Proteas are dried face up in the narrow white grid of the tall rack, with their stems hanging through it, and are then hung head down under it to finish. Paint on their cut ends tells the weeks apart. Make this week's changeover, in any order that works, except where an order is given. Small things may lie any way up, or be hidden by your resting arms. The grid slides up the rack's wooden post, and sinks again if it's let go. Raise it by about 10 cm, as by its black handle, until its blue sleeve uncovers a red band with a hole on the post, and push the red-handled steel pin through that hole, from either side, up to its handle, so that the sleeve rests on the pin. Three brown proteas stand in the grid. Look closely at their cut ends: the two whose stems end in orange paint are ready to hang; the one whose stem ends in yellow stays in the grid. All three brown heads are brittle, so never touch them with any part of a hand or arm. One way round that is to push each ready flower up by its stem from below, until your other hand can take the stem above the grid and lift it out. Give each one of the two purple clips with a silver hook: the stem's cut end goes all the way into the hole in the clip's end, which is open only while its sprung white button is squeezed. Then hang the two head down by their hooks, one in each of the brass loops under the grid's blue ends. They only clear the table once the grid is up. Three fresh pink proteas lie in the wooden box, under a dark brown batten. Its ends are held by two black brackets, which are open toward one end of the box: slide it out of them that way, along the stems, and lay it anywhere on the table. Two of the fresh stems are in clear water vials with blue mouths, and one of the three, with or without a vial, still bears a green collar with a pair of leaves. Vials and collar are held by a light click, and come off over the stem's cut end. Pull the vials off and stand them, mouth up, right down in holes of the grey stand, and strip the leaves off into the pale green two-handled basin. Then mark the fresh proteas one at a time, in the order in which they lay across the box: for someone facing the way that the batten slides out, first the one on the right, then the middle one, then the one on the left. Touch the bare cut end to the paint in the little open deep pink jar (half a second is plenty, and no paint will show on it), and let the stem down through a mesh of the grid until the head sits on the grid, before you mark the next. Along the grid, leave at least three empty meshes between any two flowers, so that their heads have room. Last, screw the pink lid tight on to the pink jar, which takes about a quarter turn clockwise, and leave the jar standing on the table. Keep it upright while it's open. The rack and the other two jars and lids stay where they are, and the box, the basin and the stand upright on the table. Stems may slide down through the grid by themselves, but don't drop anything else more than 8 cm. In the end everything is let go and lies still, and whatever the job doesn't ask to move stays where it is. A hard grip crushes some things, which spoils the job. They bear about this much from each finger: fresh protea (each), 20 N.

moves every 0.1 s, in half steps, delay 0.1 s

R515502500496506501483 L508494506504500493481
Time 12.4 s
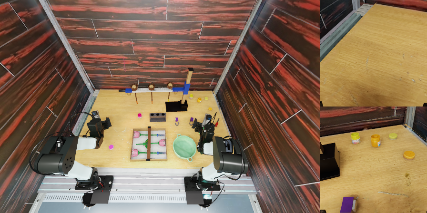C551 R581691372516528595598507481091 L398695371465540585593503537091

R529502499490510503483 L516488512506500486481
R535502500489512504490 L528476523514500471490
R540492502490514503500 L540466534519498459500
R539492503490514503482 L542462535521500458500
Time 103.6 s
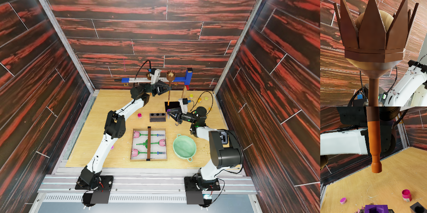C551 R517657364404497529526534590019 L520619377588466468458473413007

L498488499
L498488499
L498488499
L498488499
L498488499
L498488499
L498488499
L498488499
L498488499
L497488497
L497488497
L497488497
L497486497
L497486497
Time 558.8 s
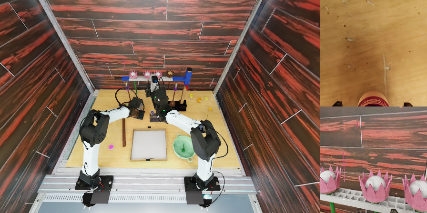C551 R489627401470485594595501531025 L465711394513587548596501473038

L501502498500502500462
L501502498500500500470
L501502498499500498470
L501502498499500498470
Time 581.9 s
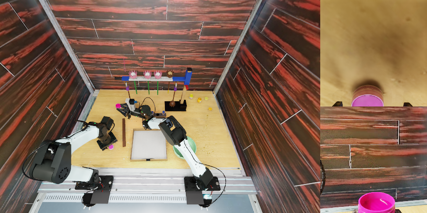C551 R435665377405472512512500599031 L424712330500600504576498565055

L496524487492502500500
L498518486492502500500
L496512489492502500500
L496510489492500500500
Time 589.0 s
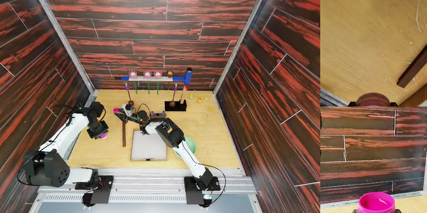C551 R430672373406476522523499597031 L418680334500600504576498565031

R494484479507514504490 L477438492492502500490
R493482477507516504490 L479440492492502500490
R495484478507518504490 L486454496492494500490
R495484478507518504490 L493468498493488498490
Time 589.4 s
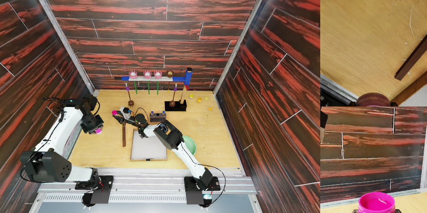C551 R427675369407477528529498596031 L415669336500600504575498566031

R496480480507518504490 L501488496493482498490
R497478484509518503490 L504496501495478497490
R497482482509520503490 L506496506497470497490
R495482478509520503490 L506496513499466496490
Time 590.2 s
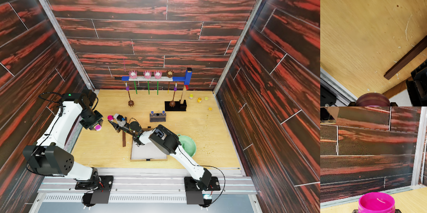C551 R422677362412476540543494590031 L415667339502600501560498580031

R496504480504520501490 L506496513499466498490
R490512476504522501490 L505496511499468498490
R490518476504522499490 L506496513499466498490
R492522480504520499490 L509496514501462496490
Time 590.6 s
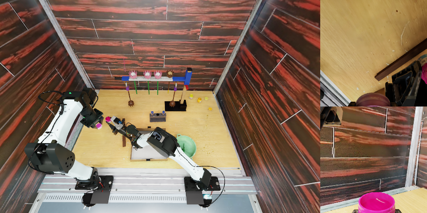C551 R420676358416474547550492586031 L416666341503600502547497588031

R500524494504514499490 L509496514499466496490
R506524505501510498490 L508498512499470496490
R507520510502506499490 L506496513499468496490
R507514508 L509496514499464496490
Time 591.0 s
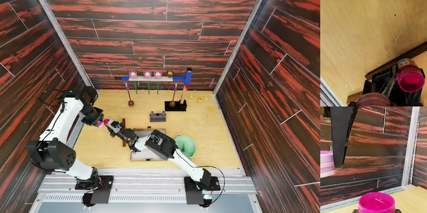C551 R419677356418474551555491583031 L416666344504600502534497594031

R506514506 L509496514499464498490
R504516505 L507498510499468498490
R504516505 L507498510499468496490
R504516505 L510496514499466496490
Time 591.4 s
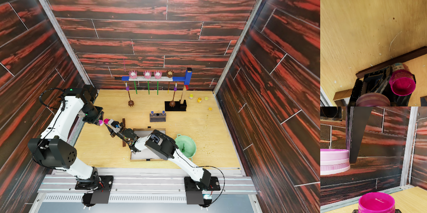C551 R419677356418474552555491583031 L417665346505600503519496598031

R504516505 L511496515499466496490
R504516505 L510498514499468496490
R503514503 L510498512499468496490
R502508501 L512498513499468496490
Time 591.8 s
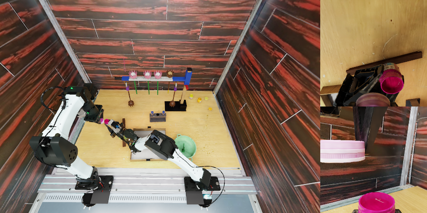C551 R419679356418474552555490583031 L417664349506600504504495600031

L512496513499468496490
L512498513499468496490
L512498513499468496490
L512498513499468496490
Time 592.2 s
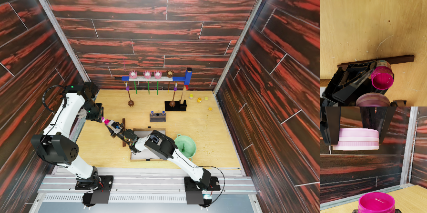C551 R419679356418474552555490583031 L418664351507600506489495599031

L513498515499468496490
L513498515499466496490
L513498515499466496490
L512498513499470496490
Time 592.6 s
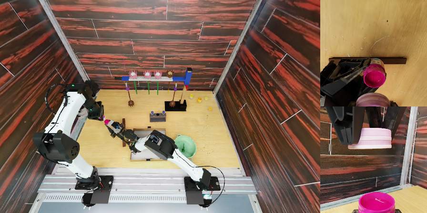C551 R419679356418474551555490583031 L419663354507600507475495597031

L512498511499474496490
L511500507499482498490
L509502503498488499490
L508502500498494499490
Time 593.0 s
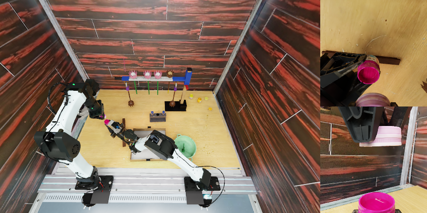C551 R419679356418474551555490583031 L419663355508599508466495594031

L508502500
L508502498
L508502498
L508502498
L508502498
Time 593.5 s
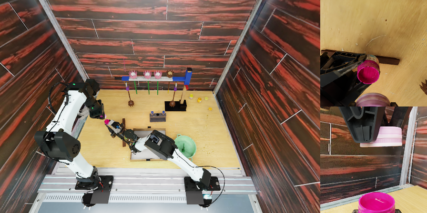C551 R419679356418474552555490583031 L419663356508599508465496593031

L508502498
L506502498
hold
hold
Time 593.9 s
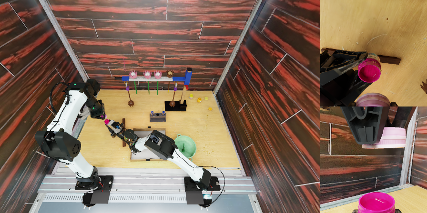C551 R419679356418474552555490583031 L420663356508599507464496593031

hold
L499510498
L499522498
L501530498
L502532499
L501524502
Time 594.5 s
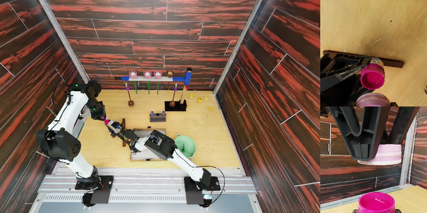C551 R419679356418474552555490583031 L420667355508600504464499593031

L499516504509500501490
L499512502509500501490
L501508502509500501490
L499508502509500501490
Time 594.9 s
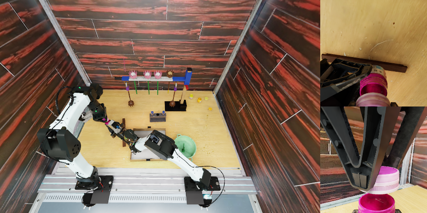C551 R419679356418474552555490583031 L420671355508600504464499593031

L498504501509500501490
L498498501509500501490
L498492501509500501490
L498492499509500501490
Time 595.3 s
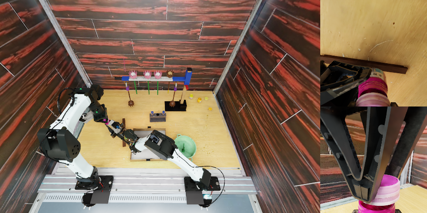C551 R419679356418474552555490583031 L421672355508600504464499593031

L498492499507500502490
L497494497507500502490
L497494497
L497492497
L497492497
L497492497
L495492497
L495492497
L495492497
L495492497
L495492497
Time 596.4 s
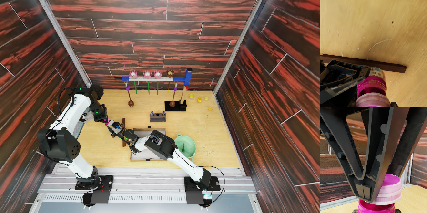C551 R419679356418474552555490583031 L421672355508600506464498593031

L497494497
L496498499
hold
L496502501
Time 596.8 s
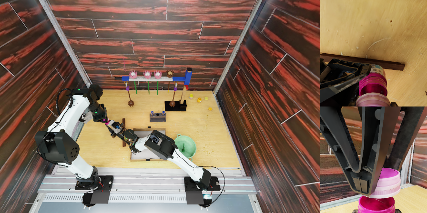C551 R419679356418474552555490583031 L421671355508599508464495593031

L496502501
L496504501
L496502501
L496504501
L496504501
L496502501
L493506498
L490508495500498500490
L490508495
L493504498
L494500502
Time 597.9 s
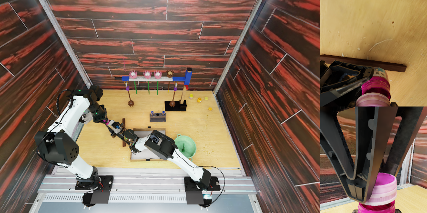C551 R419679356418474552555490583031 L421672354508599508464496593031

L494500502
L496500501
L494500502
L494500502
L496500501
L496500501
L494500502
L494500502
L496500501
L496500501
L494500502
L496500501
L494500502
L494500502
L496500501
L496500501
L496500501
L496500501
L494500502
L496500501
L496500501
L496500501
L496500501
L496500501
L496500501
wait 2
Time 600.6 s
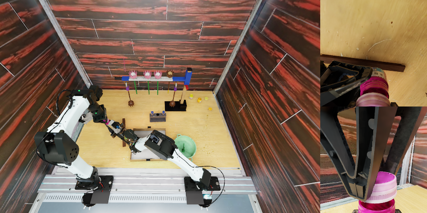C551 R419679356418474552555490583031 L420672354508599508464495593031

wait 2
L500508500
L501516502
L501520502
L501524502
L503524503
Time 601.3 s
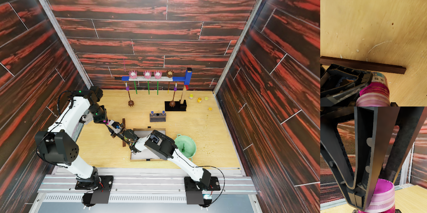C551 R419679356418474552555490583031 L420674355508599508463495593031

L502526501
L502522501
R500492500 L504518501
R500488500 L504514501
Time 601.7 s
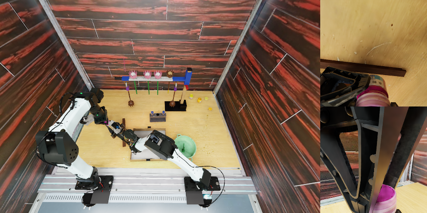C551 R419681356418477552555490583031 L420677355508599509463494593031

R499486498 L504512499
R499484498 L504512499
R499484498 L506514498499526502490
R501484498 L506514498501548504490
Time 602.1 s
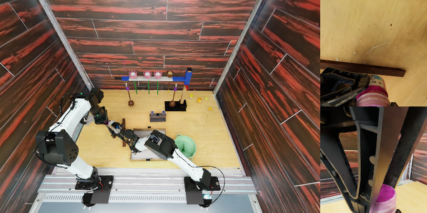C551 R419681356418477552555490583031 L420677355508599509465494593031

R501484498 L504514499502568506490
R501484498502500506490 L504514499502580508490
R501484498502500506490 L506514498502586508490
R501484498502500506490 L505514496502588508490
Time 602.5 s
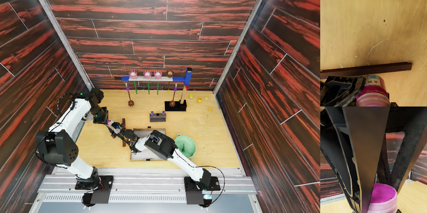C551 R419681356418477552555490583031 L420677355508599510496490599031

R501484498 L505516496503588510490
R501484498 L505518494503590510490
R501484498 L505518494503590510490
R502484499 L505518494501590510490
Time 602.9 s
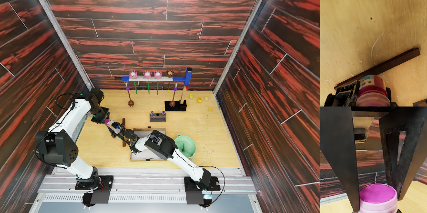C551 R419681357418477552555490583031 L420677356508599512536486592031

R502484499 L505518494499590511490
R502484499 L504518493499590511490
R501484498 L502518493499592511490
R502484499 L502518493499592511490
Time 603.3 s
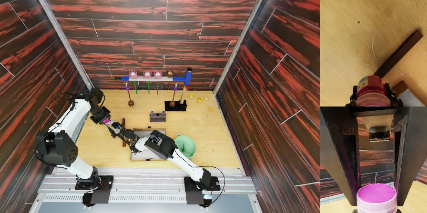C551 R419681357418477552556490583031 L420677356508599512570486570031

R502486499 L502518493499592511490
R500488500 L503518495499590511490
R500490500 L503520495499590511490
R500494500 L500520494500588513490
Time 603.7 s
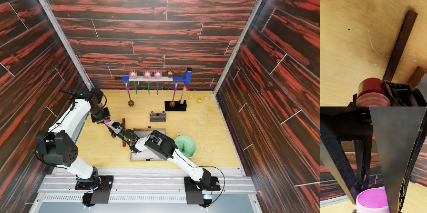C551 R420680356418475552555490583031 L420677356509599512593488535031

R501494502 L501522496500590513490
R501494502 L499522496502590512490
R501494502 L501522496502592512490
R501494502 L499524496502592514490
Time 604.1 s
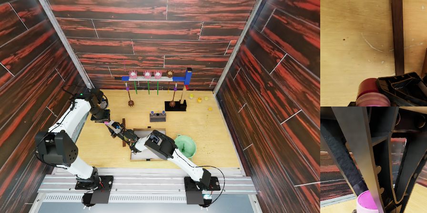C551 R419680356418476552555490583031 L421677356509599512600492496031

R500494500 L499522496500592515490
R500492500 L498522494500592515490
R501492502 L499520496502594514490
R501492502 L500500500500500500490
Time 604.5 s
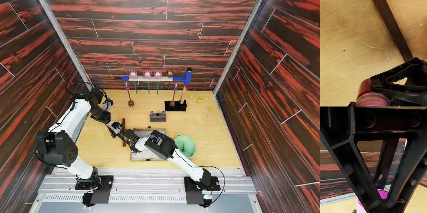C551 R419680356418476552555488582031 L421678356509599512591497458031

R501492502 L500500500500500500490
R501492502 L500502500499492498490
R501492502
R501494502
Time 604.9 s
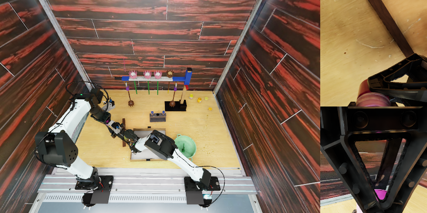C551 R419680356418475552555489583031 L421677356509599512591497458031

R500494500
R501494502
R501494502 L500504500501510502490
R501494502 L500504500501520504490
R501494502 L500504500501528504490
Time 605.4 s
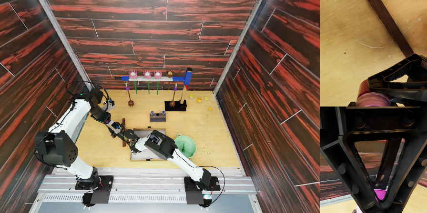C551 R419680356418475552555489583031 L421677356509599512590497457031

R501494502 L500504500502536506490
R501494502 L500504500502540506490
R500494500 L500502500504542505490
R500494500 L501502502504544505490
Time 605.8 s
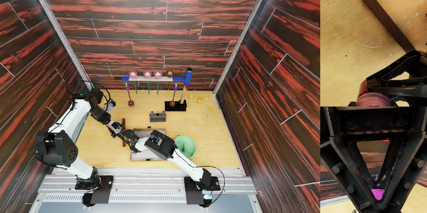C551 R419680356418475552555489583031 L421677356509599512583499445031

R501494502 L501502502504544505490
R501494502 L501502502504544507490
R501494502 L500504500504546507490
R500496500 L500504500504546507490
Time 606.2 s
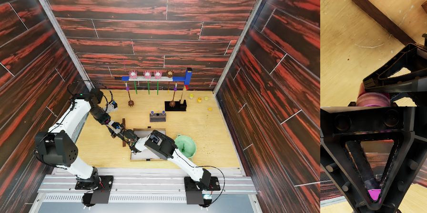C551 R419680356418475552555489583031 L421677356510599512573501432031

R500496500 L501502502504546507490
R500496500 L500502500504536505490
R500496500 L500504500501528504490
R500496500 L500504500501520504490
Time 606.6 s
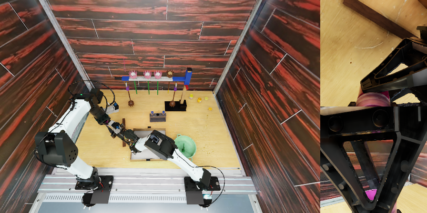C551 R419680356418475552555489583031 L421677356510599512563503423031

R500494500 L501502502501514502490
R500494500 L501504502501512502490
R500496500 L501502502501510502490
R500496500 L499502502501510502490
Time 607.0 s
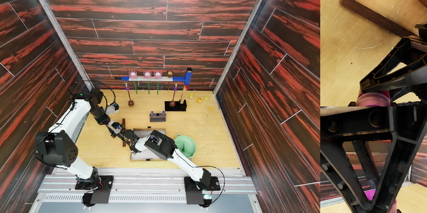C551 R419680356418475552555490583031 L421677356510599512562503421031

R500494500 L499502502501510502490
R500496500 L499502502501510502490
R500496500 L499502502501510502490
R500496500 L499502502501510502490
R500496500 L499502502501508502490
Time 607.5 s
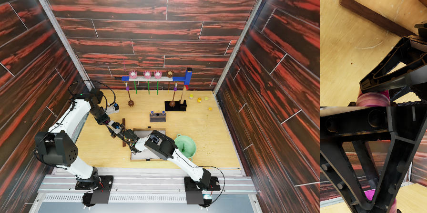C551 R419680356418475552555490583031 L421677356510599512561504421031

R500496500 L499502502501508502490
R500496500 L499504502501508502490
R500496500 L499502502501508502490
R500496500 L499502502501508502490
R500496500 L499502502501508502490
R500496500 L499502502501508502490
L499502502501508502490
R500496500 L499502502501506502490
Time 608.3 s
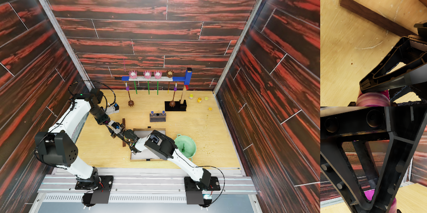C551 R419680356418475552555490583031 L421677356510599512560504420031

R500496500
R500496500
R500496500
R500496500
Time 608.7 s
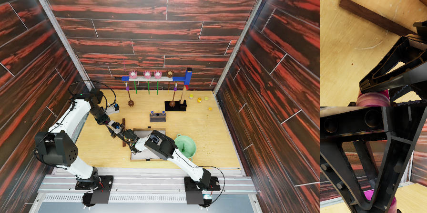C551 R419680356418475552555490583031 L421677356510599512558504419031

hold
L501496502
L498490501
R500496500 L498490501
L498484501
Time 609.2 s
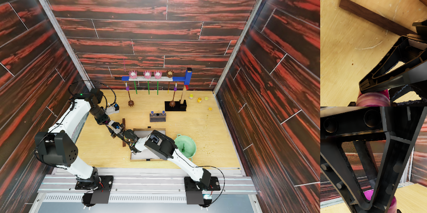C551 R419679356418475552555491583031 L421677356510599512558504418031

L498482501
L498482501
R500508500 L498480501
R500512500 L498480501
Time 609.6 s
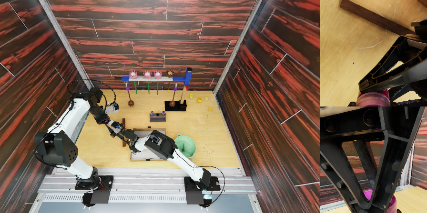C551 R419677356419473551555491583031 L421675355510599512557504418031

R500516500 L498482501
R501520502 L498488501
R501524502498502494490 L498492501
R501526502498502494490 L499494502
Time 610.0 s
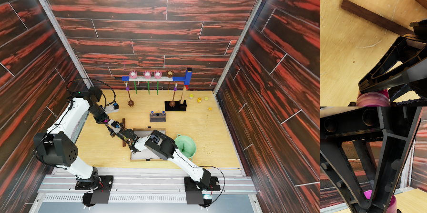C551 R419676356419472551555491583031 L421674355510599512557505418031

R501526502500502492490 L499494502
R501526502500502492490 L499494502
R501526502500502492490 L498494501
R501526502500502494490 L497494503
R499526502500502492490 L499494502
R499526502500502492490 L497494503
R499528502500502492490 L497496503
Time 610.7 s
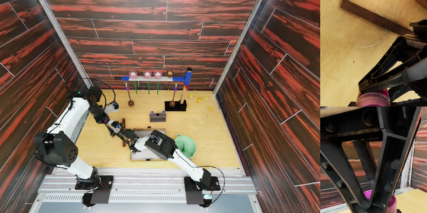C551 R419676356419472551555491583031 L421673355510599512557504418031

R499528502500502492490 L498496501
R501528502500500492490 L498496501
R501528502500500492490 L498496501
R499528502500500492490 L498496501
R499528502500500492490 L498496501
R499528502500502492490 L499496502
R499528502500502492490 L499496502
R499530502500502492490
R501530502500500492490
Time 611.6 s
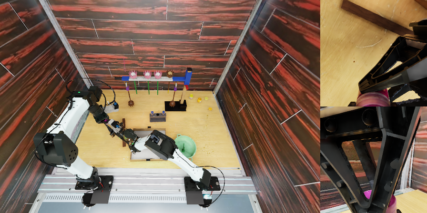C551 R419675356419471551555492583031 L421673355510599512557504418031

R499530502500500492490
R499532502499502490490
R499532502499502490490
R499532502499502490490
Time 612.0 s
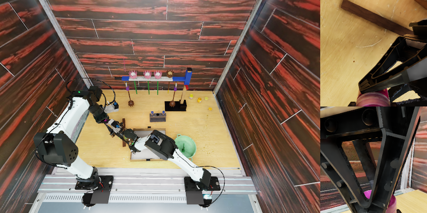C551 R419675356419471551555492583031 L421673355510599512557504418031

R499532502499502490490
R499528502500502492490
R499524502500500494490
R498520501501500496514
R498516501499500496507
R500512500499500498524
R496518501498500494515 L504500501
